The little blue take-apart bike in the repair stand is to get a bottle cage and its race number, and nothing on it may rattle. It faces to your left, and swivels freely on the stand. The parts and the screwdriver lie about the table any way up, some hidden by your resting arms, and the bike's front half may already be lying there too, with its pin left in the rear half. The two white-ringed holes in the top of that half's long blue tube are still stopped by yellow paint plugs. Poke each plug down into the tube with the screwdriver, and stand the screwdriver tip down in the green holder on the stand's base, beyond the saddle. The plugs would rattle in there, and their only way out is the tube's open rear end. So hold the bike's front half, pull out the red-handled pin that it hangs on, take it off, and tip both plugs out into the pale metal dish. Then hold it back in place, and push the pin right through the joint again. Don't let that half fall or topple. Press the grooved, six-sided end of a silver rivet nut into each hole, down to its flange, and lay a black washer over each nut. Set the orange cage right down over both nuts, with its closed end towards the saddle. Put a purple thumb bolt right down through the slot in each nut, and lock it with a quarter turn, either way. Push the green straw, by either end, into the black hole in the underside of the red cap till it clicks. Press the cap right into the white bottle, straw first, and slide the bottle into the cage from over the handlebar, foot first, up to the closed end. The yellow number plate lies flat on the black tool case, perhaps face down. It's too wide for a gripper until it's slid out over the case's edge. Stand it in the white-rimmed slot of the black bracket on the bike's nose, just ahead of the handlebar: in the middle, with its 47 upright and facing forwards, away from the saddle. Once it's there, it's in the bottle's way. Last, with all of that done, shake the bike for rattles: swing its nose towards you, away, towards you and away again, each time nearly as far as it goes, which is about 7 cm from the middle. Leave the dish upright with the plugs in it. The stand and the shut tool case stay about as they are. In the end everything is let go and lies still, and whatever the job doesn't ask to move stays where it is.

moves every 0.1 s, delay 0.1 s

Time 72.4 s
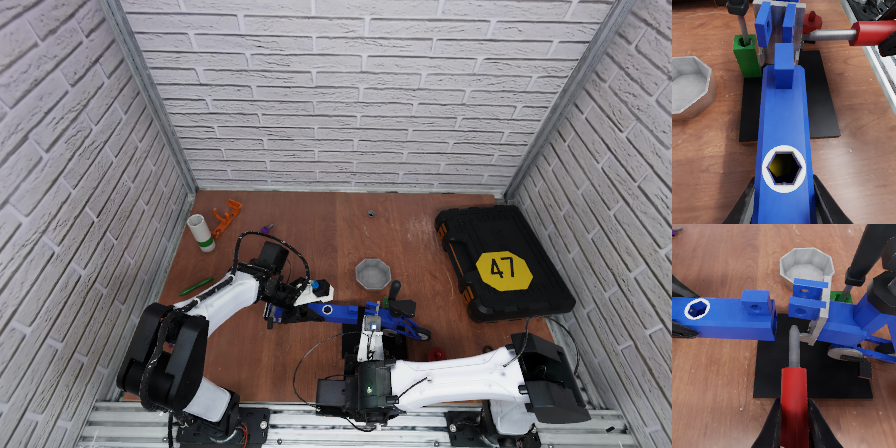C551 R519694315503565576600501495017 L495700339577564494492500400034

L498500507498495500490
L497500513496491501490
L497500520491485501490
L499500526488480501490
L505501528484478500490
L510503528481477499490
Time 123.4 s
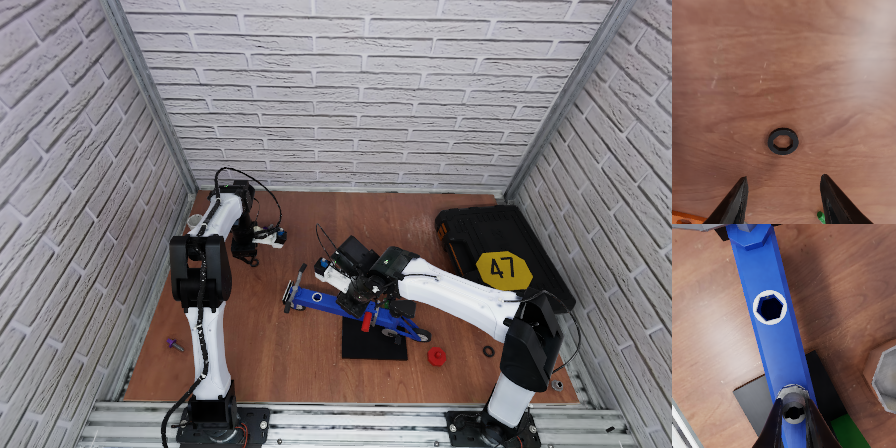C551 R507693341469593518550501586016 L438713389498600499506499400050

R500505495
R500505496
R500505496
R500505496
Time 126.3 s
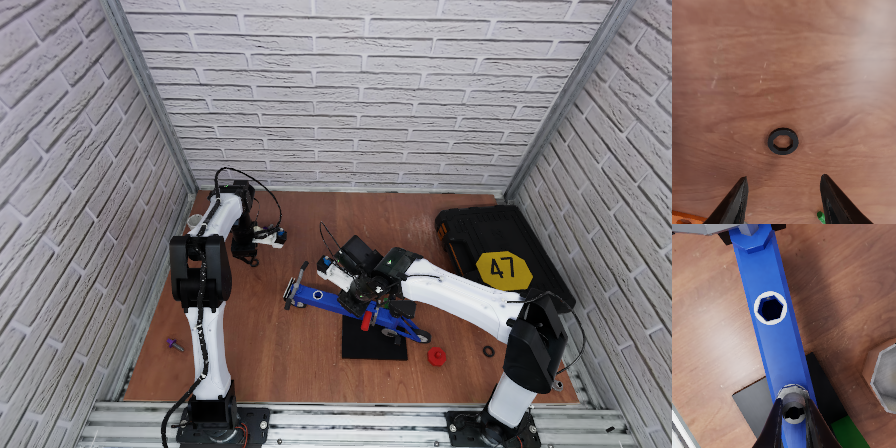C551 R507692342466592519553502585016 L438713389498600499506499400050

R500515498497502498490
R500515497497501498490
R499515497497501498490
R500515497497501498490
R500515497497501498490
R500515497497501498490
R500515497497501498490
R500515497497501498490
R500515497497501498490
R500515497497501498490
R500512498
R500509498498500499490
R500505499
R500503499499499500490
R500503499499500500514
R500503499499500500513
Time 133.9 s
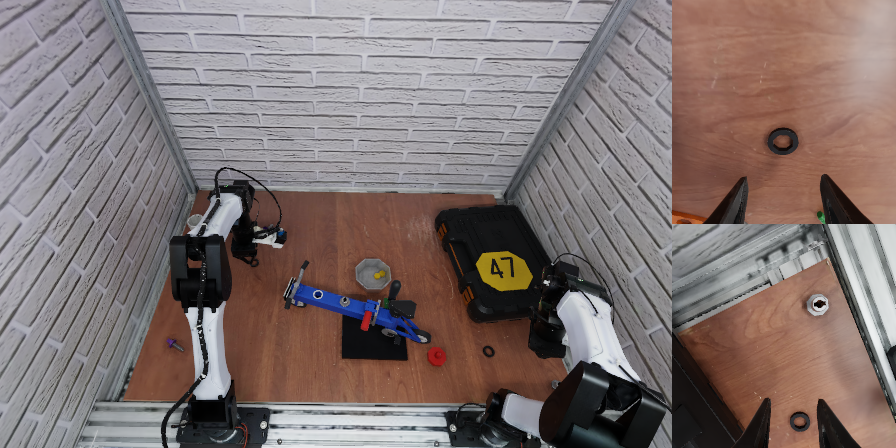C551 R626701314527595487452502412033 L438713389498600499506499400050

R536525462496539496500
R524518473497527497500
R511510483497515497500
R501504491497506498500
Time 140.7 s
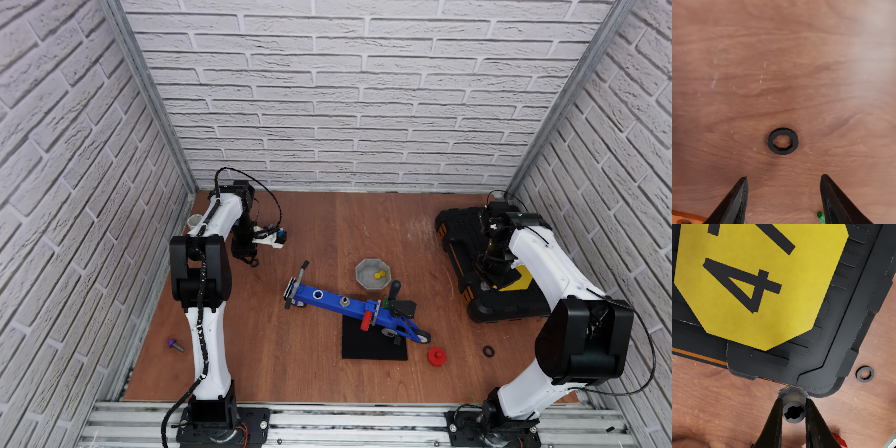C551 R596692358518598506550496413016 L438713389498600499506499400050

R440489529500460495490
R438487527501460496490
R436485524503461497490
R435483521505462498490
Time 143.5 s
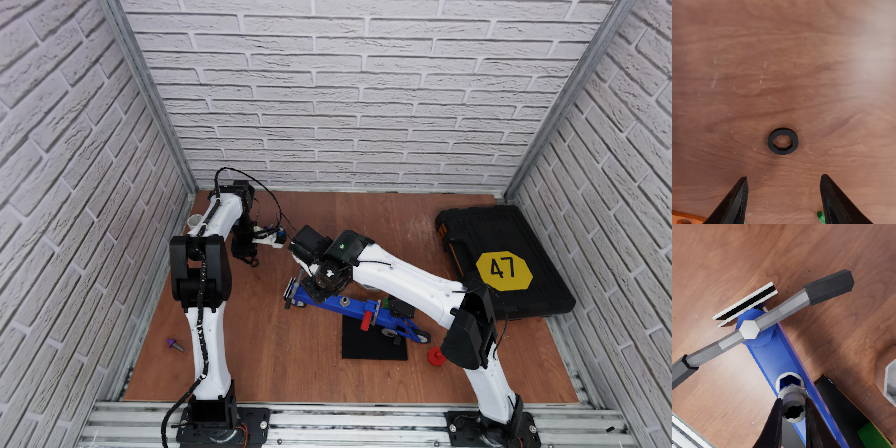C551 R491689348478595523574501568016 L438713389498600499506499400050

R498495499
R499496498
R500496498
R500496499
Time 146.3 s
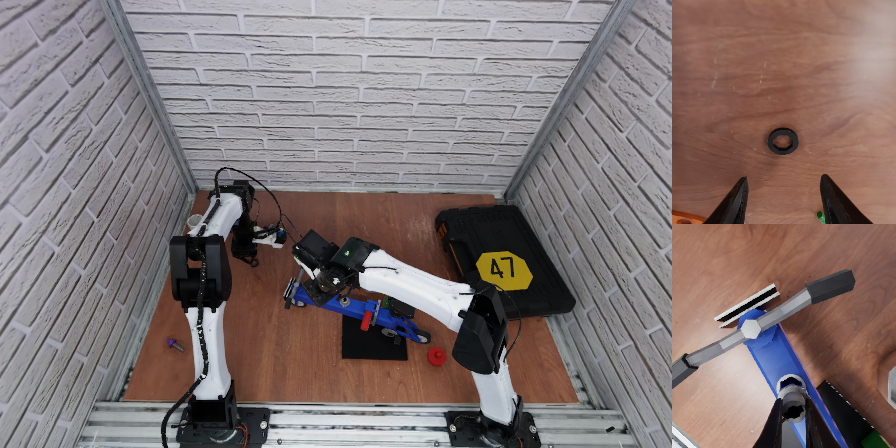C551 R491690348475593526574501568016 L438713389498600499506499400050

R497507501
R498506501
R499505501
R499504500
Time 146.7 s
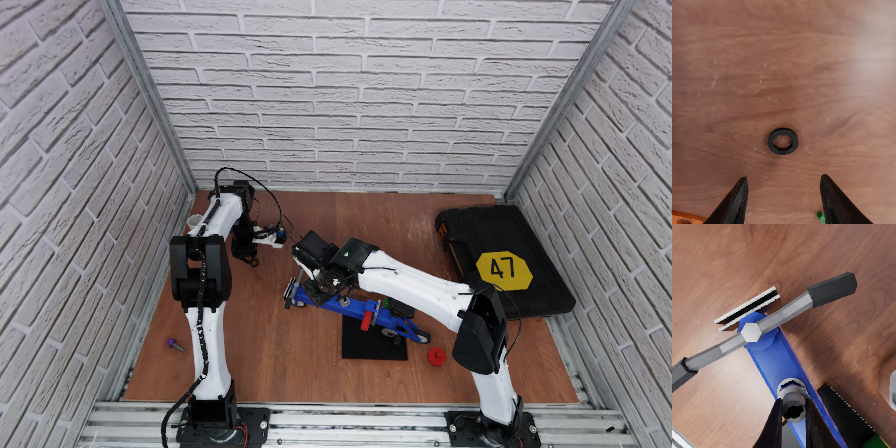C551 R490690348474593527573501568016 L438713389498600499506499400050

R499504500
R500504500
R500504500
R501504500
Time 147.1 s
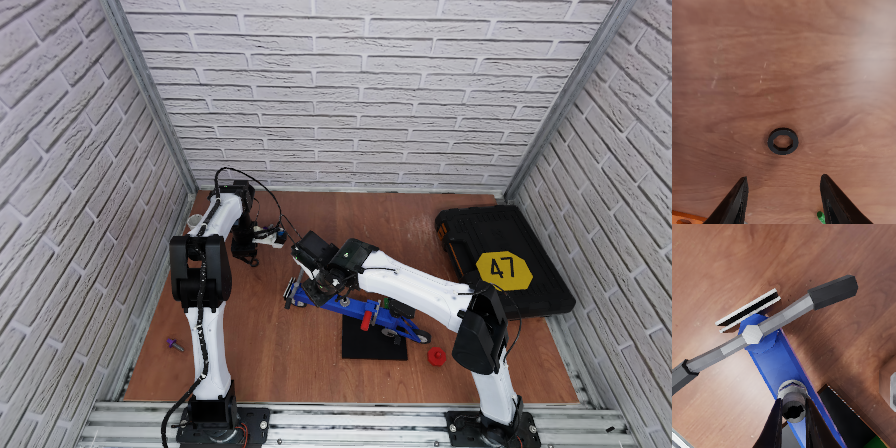C551 R490691348474593527573501568016 L438713389498600499506499400050

R501504500
R500503500
R500503500
R500502500
R500502500
R500502500
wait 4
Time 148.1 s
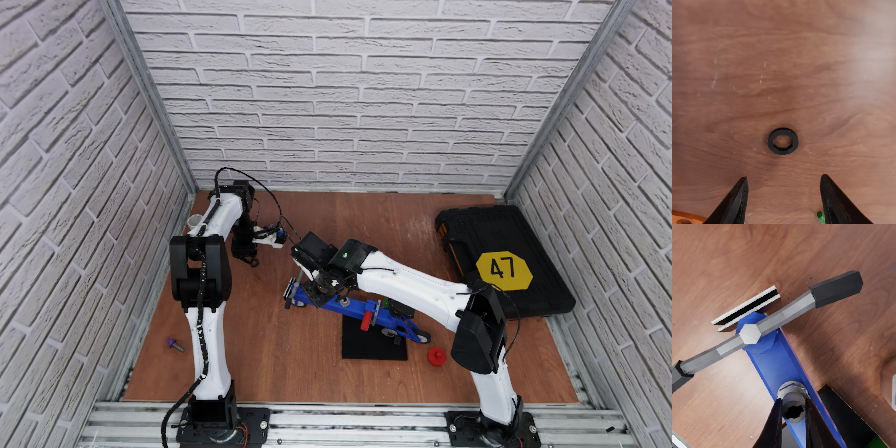C551 R490691348475593527573501568016 L438713389498600499506499400050

hold
R500502499500499501490
R499504497
R499505496
R498505495501498502490
R498506494500497502490
R498507493500497502490
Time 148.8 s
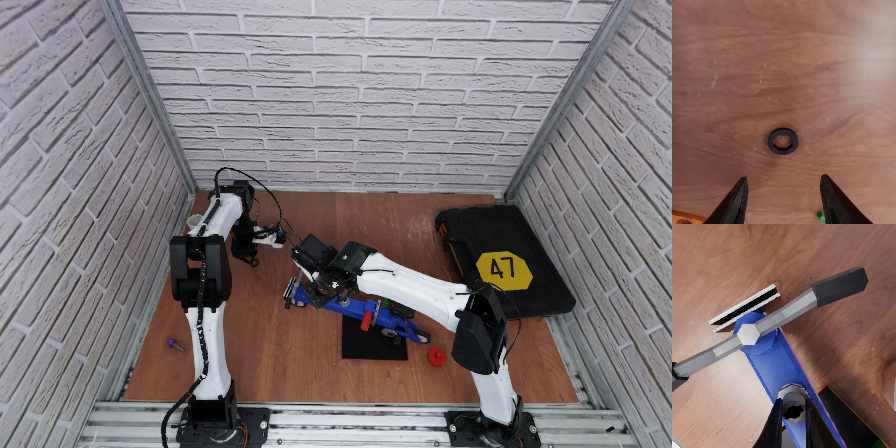C551 R490693348474592528573500568016 L438713389498600499506499400050

R498506493499497501490
R498506494
R498507494499497500490
R498507494499497500490
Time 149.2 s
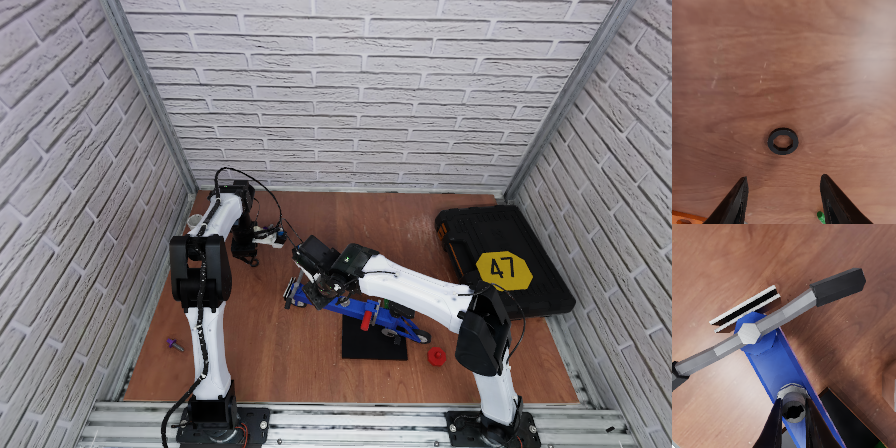C551 R490693348473592529573500568016 L438713389498600499506499400050

R498507494499497500490
R498506494
R499506495
R499506496
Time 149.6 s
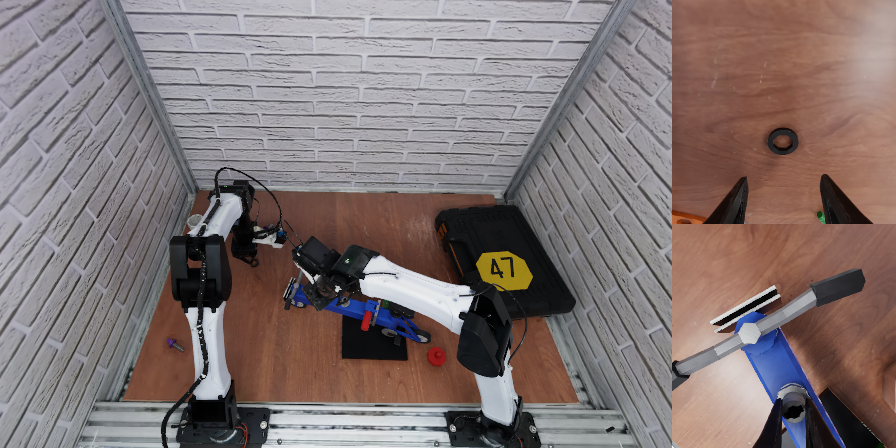C551 R490693348472592529572500569016 L438713389498600499506499400050

R499506496
R499506496
R499506496
R499506496
R499506496
R499506496
R499506496
R499506496
R499509495
R498511494
R498511494
R498511495497499499490
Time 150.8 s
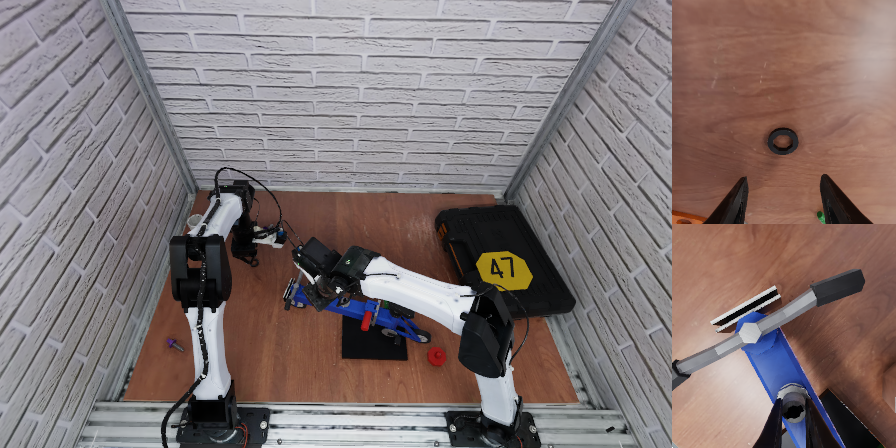C551 R490693347472591530572500569016 L438713389498600499506499400050

R499511495497499499490
R499511496497499499490
R498511496497499499490
R499511496497499499490
R499511496497499499490
R499511496497499499490
R499511496497499499490
R499511496497499499490
R499511496497499499490
R499511496497499499490
R499511496497499499490
R500507497499500499490
R501502499500500500490
R501502499500500499514
R501502499500500499513
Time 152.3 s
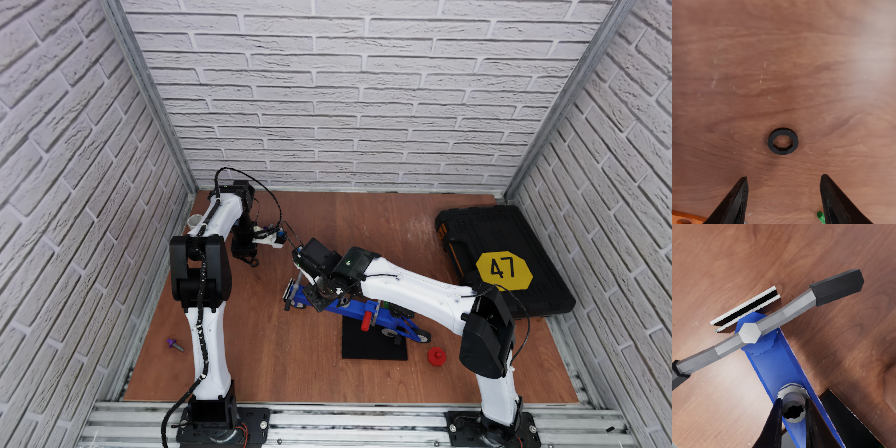C551 R490693347472591530572500569017 L438713389498600499506499400050

R501502499500500499511
hold
R500497503
R500497503
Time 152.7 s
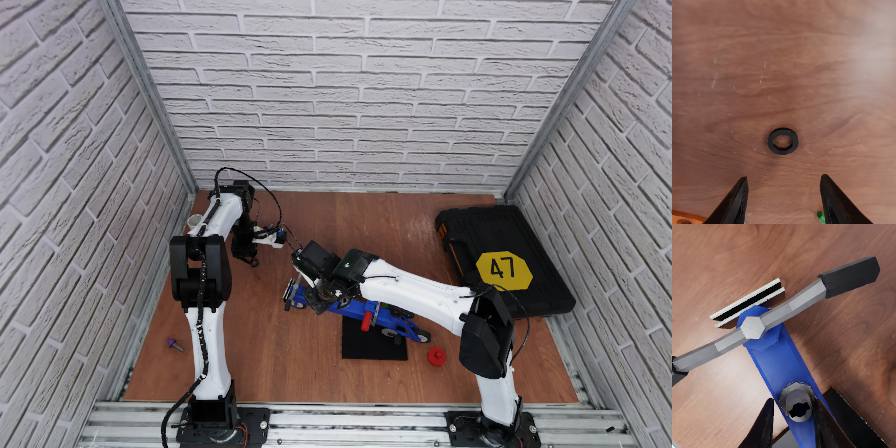C551 R490694346472592529572500570028 L438713389498600499506499400050

R503489500
R505482497
R508474494
R508466493
R506466495
R504468498502501504500
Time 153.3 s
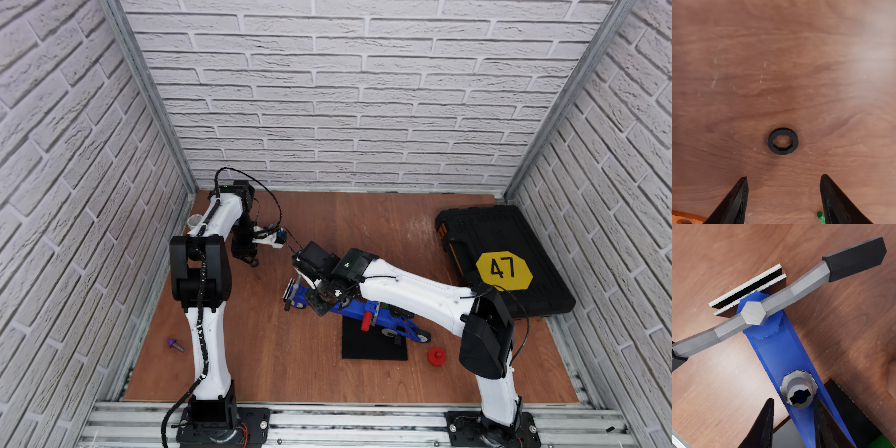C551 R491693344475593527571499570028 L438713389498600499506499400050

R504472500502501504500
R503475501502501504500
R502475501503501504500
R502475502503501504500
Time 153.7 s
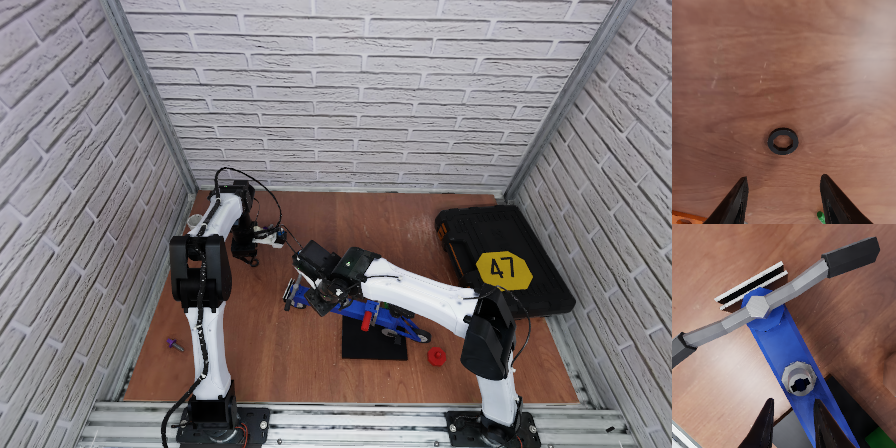C551 R492692343475593526571499570028 L438713389498600499506499400050

R501477502503501504500
R501484502502501503500
R501494501
R501503501
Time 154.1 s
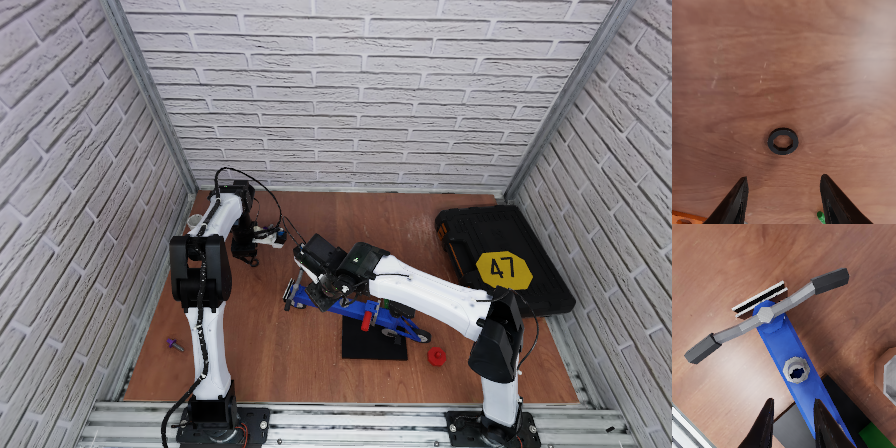C551 R492685344471591529571500570028 L438713389498600499506499400050

R501505501
R500505501
R500504501
R500504502
R500504501
R500504501
R499504500
R500504501
R500504500
R499504500 L501508501501501500500
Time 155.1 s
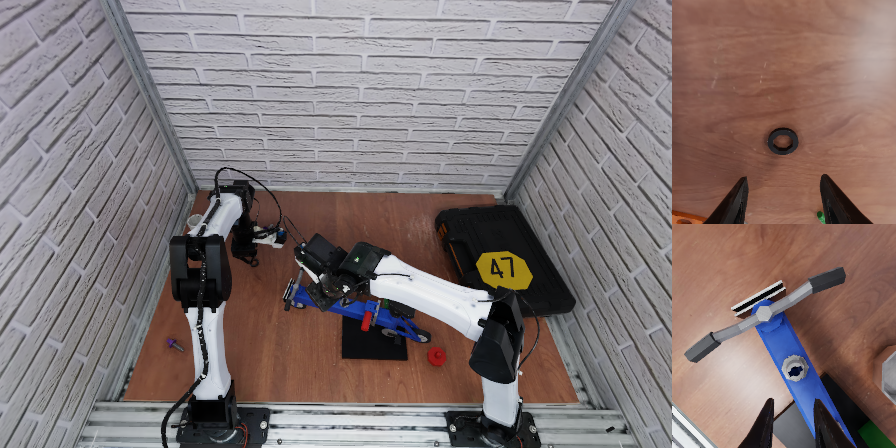C551 R492685344471591529572500570028 L438713389498600499506499400050

R499504500 L502515501501502499500
R500503500 L502518501
R500502501 L502517502501503499500
L502515504502503499500
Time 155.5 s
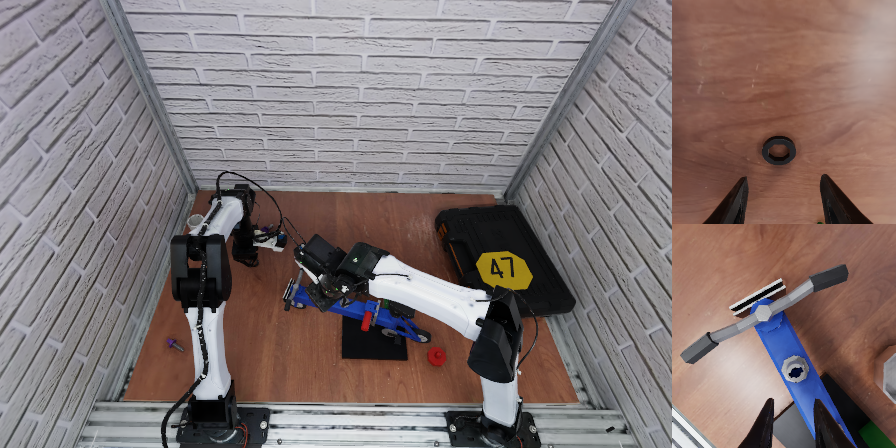C551 R492685344472592529572500570028 L438717389498600498506499400050

L503515503501503499500
L503513503
L503512503
L503515501
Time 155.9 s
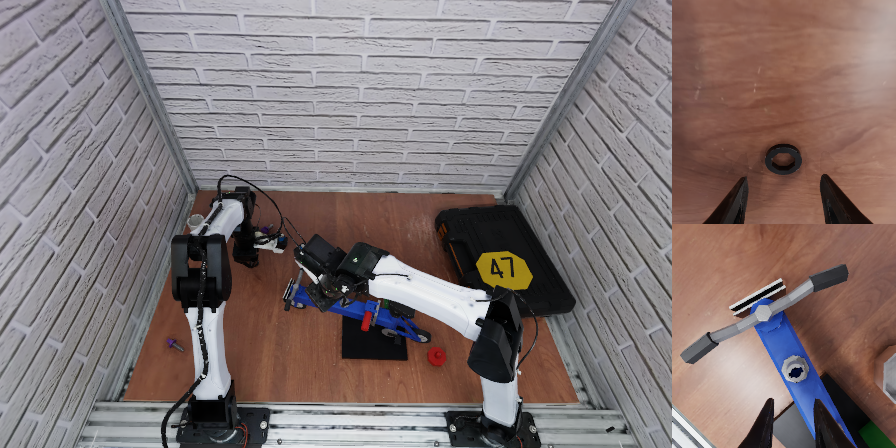C551 R492685344472592529572500570028 L438719390498600501504501400050

L503518499
L502518499
L503514500
L502513500
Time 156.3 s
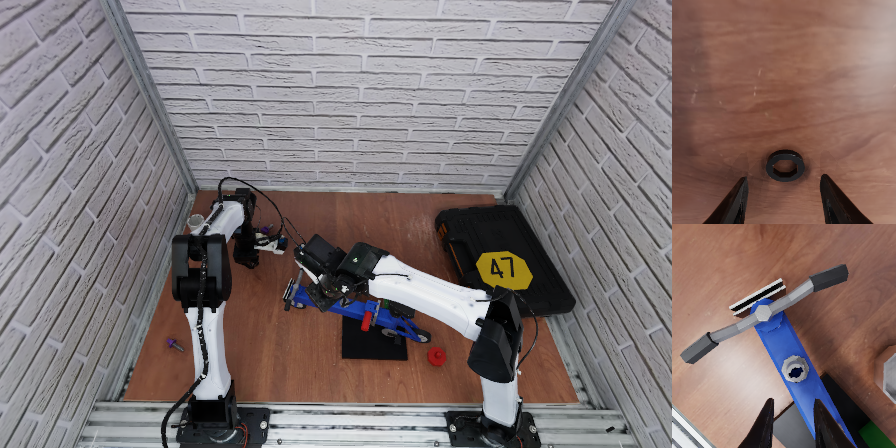C551 R492685344472592529572500570028 L438720390498600501504501400050

L502513499
L503513498
L503513498
L503513497
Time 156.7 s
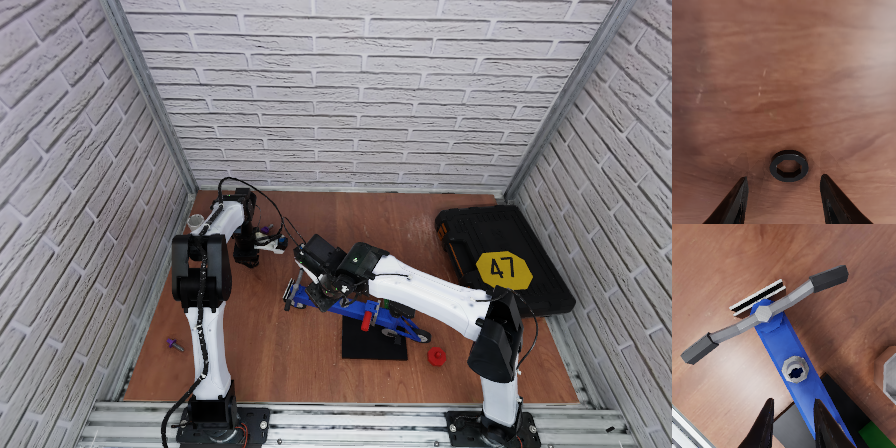C551 R492685344472591529572500570028 L438721390498600502504502400050

L502511497
L502506498
L502501500
L502499501
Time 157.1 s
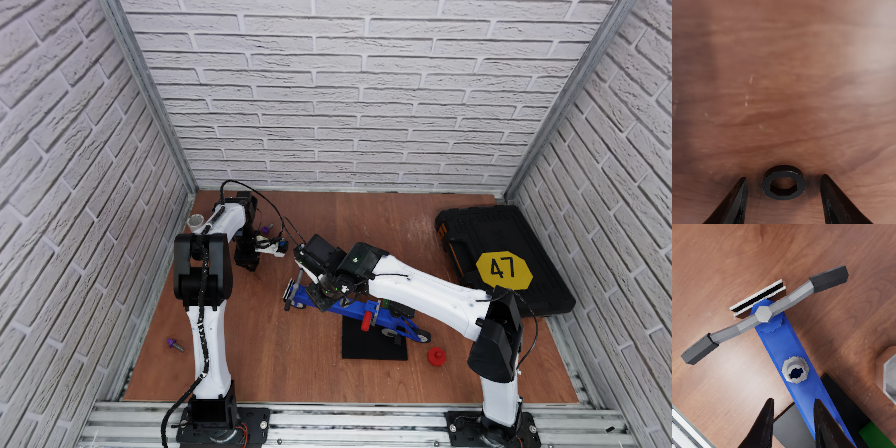C551 R492685344472591529572500570028 L438724389499600499503499400050

hold
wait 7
L501500501501500500460
L498499500500499500460
L495500500500499501469
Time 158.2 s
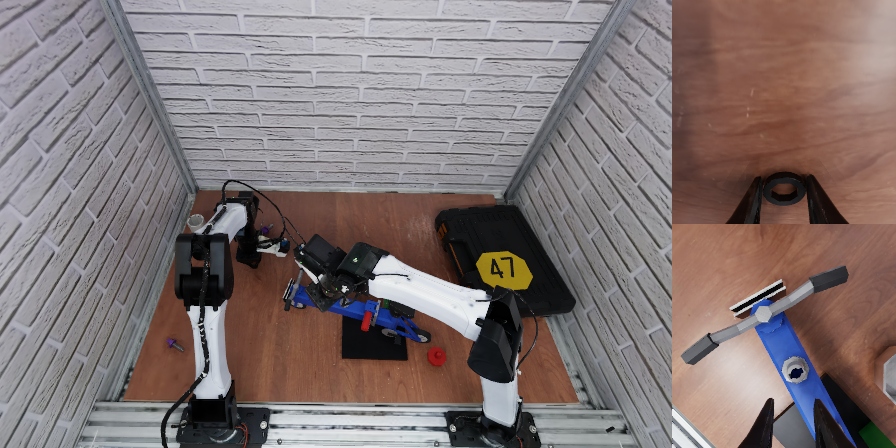C551 R492685344472591529572500570028 L440724390500600500502500400027

L495499499500499501473
L497499499500499501473
L497500499500499501473
L497499499
L497500499
L497500499
L497500499
L498500499
L498500499
L497500499
L498500499
L498500499
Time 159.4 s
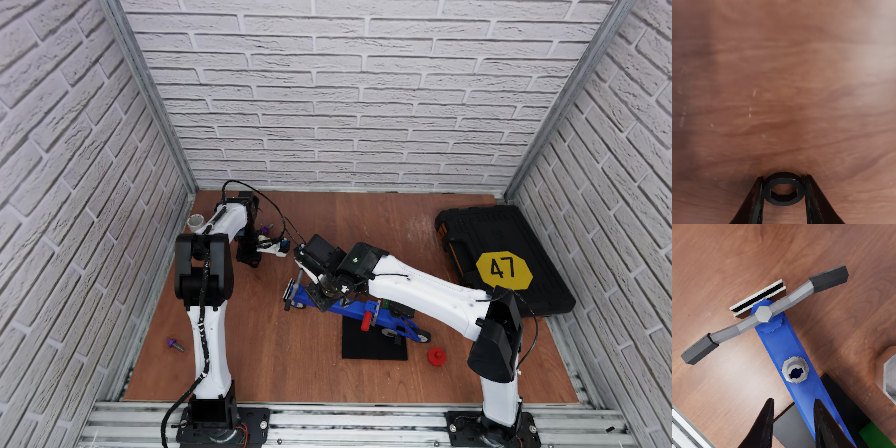C551 R492685344472591529572500570028 L440724390500600500502500400027

L498500499
hold
R511494505506500499500 L499492499
R523488510512501498500 L499483499
R541475518523501497500 L512472502497503497490
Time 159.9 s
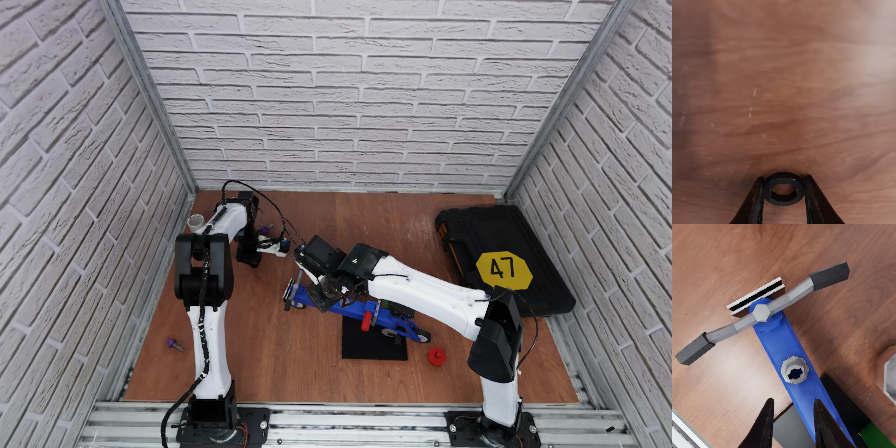C551 R494688344474592529572498570028 L439724389499600500503500400027

R551454526532500499500 L528460508496506493490
R557440533537504502505 L549458513495509488490
R558437537537508504505 L567470505490512484490
R558443535533515506505 L578481488486513484490
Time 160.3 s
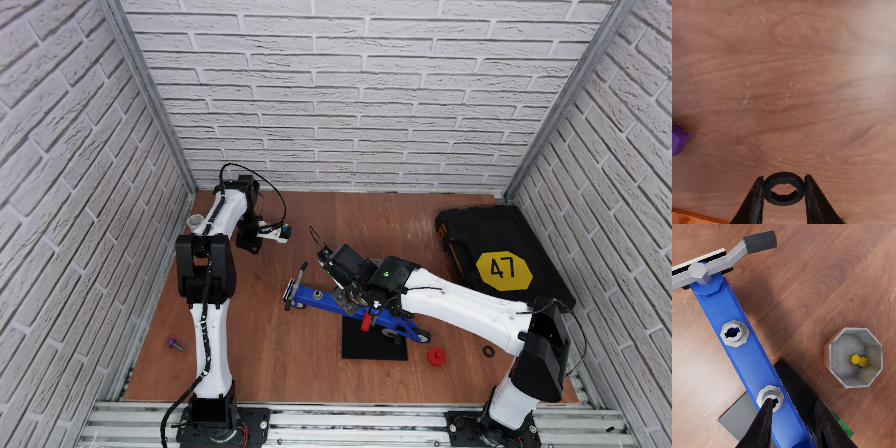C551 R513680348478582554572476565032 L446710397504600502498502400027

R559448532528520508500 L580483477486512484490
R562453527524525512500 L576477469490510486490
R565455524521528514500 L573471470494508487490
R569462517517531518500 L570467470498507488490
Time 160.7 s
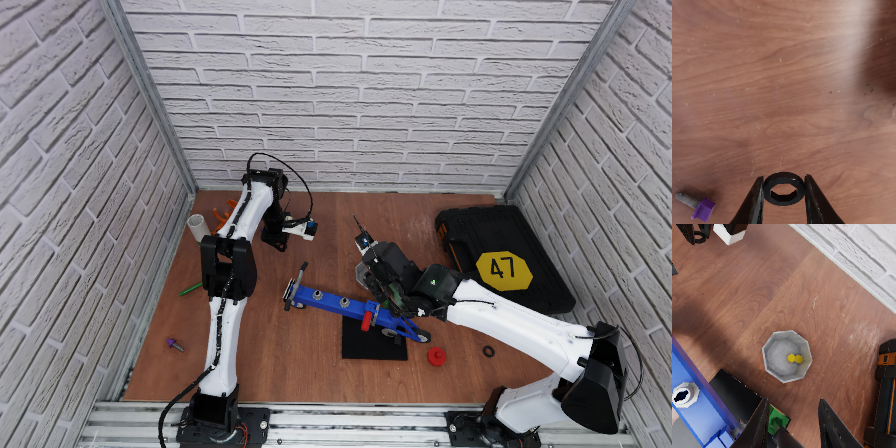C551 R532671356487567574585468543035 L468707391513599490485492401027

R571468513514534520500 L568457471502507488490
R572483505508536521506 L563445468507509489490
R571494500503536522506 L557438466509510490490
R567511491497535521505 L541436460511515496490
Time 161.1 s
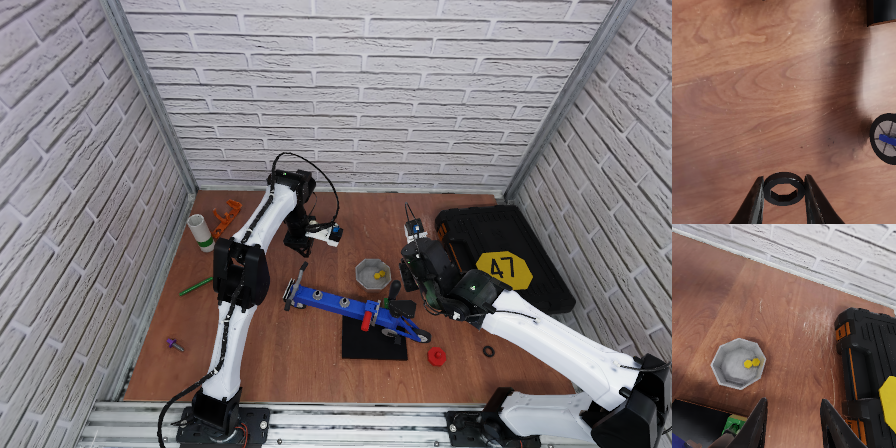C551 R554666359503559580598482509040 L486697382517598492476496403027

R564525483491534519500 L527438456512520500490
R555536473486531516500 L511457444509521507490
R549542467482528515500 L500473437507520511490
R543546461479526514500 L497493435505517512490
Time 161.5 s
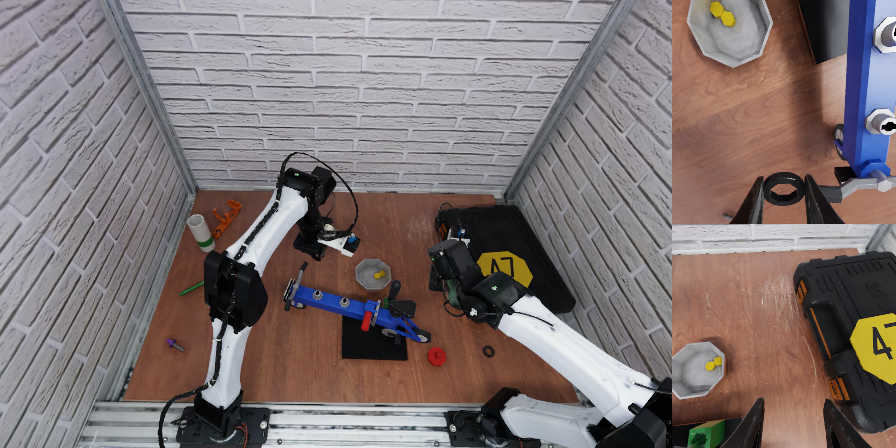C551 R572677354519570569597495478042 L491684365511599496458501409027

R540548457478525513500 L500504442506514510490
R535547452476525513500 L503515463506509506490
R531546448476526513500 L506521483507506502490
R529543446476527513500 L509513500507502498490
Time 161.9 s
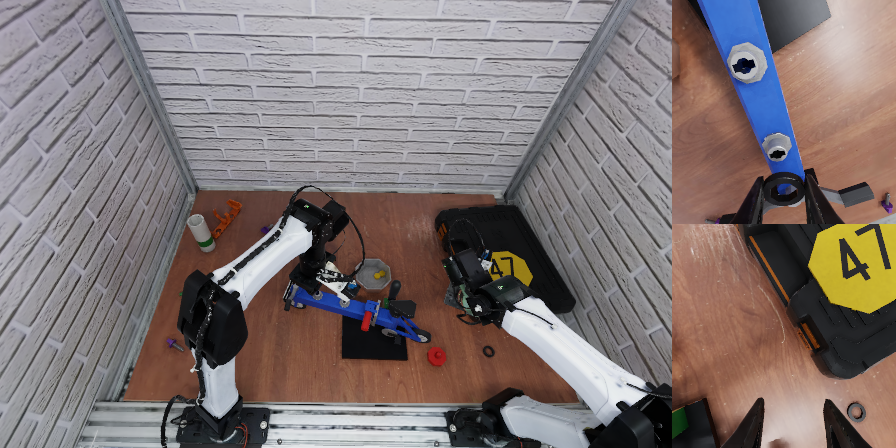C551 R585692342526586543589497454042 L489690346498600495447495416027

R528543444476528513500 L510503507506501496490
R528539450481531514500 L512492508506501495490
R526534456487533515500 L510492505504501496490
R524528466494535515500 L508492502503501496490
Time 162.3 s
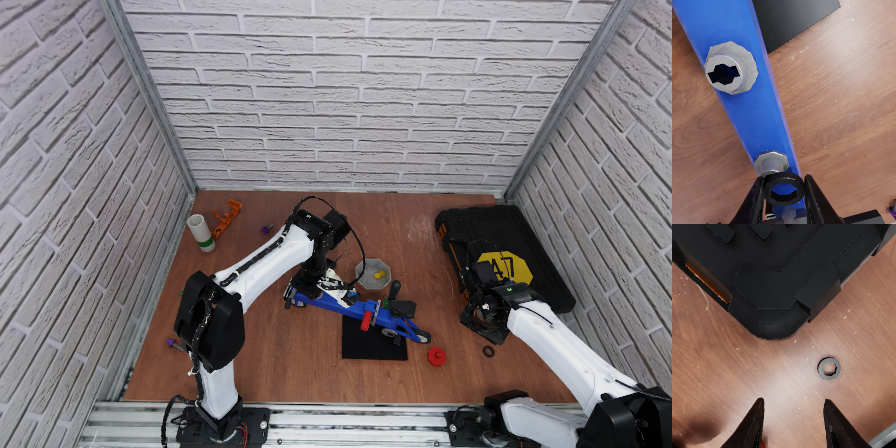C551 R594705329525595518573494432042 L489693347498600498447497415027

R523524474500536515500 L508492501503501496490
R513512487503525510500 L507492501502501497490
R504503497504513506500 L506492500502501497490
R497497503504504503500 L505494499
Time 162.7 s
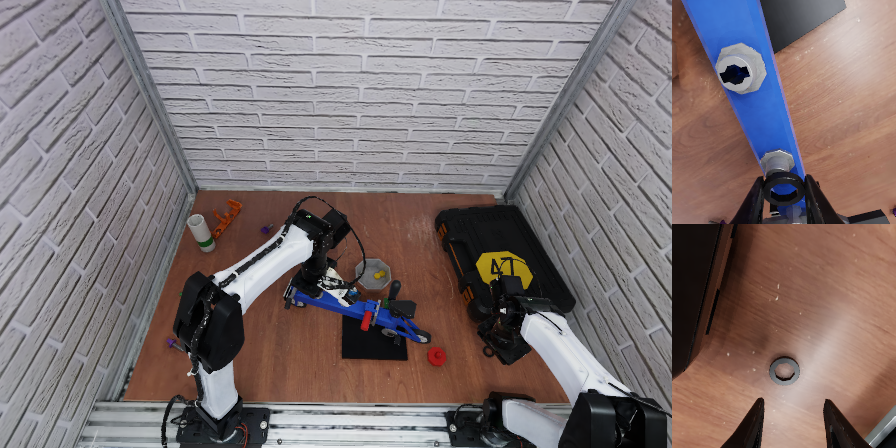C551 R602713320517598506546498411042 L490692348499600500447500415027

R498496502503502502500 L504495500
R498496500 L503496500
R499496499 L502498500
R499497498
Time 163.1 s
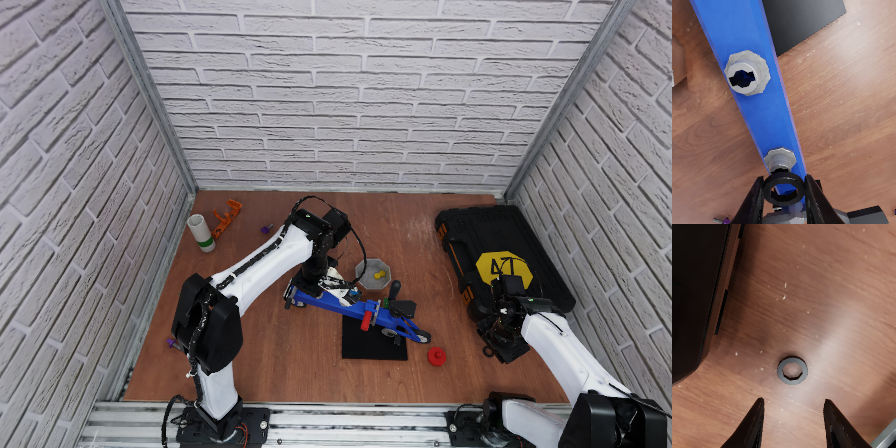C551 R601713321515598509545501411042 L491690348501600501446502416027

R500498498
hold
hold
hold
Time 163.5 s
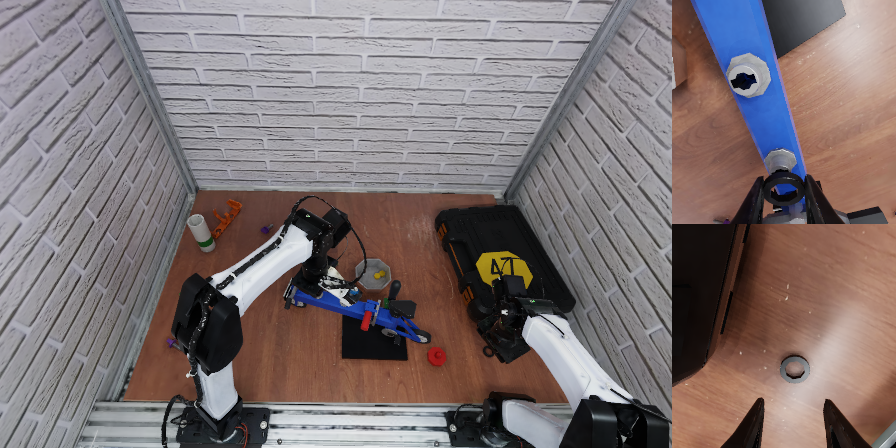C551 R601712321515598510544502410042 L491690348501600501446501416027

hold
hold
hold
hold
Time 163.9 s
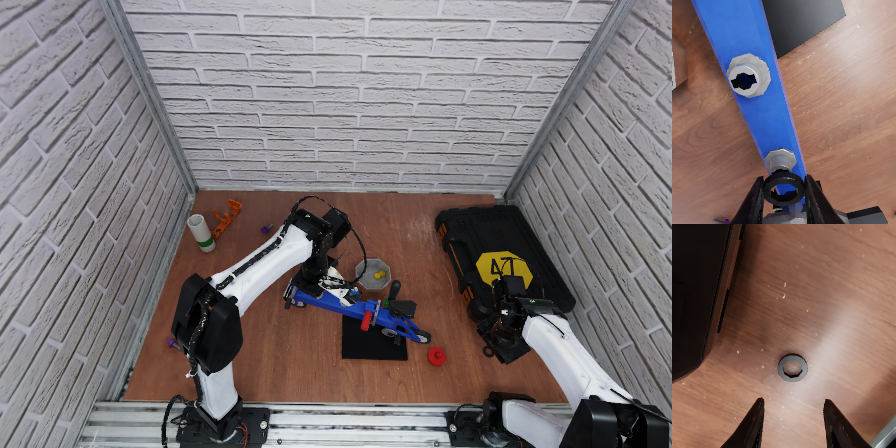C551 R601712321515598509544502410042 L491690348501600501446502416027

hold
L502503501498500501490
L503506501497501501490
L503506501497501501490
L501508499496501502490
L500510498496501503490
L500510499496501503490
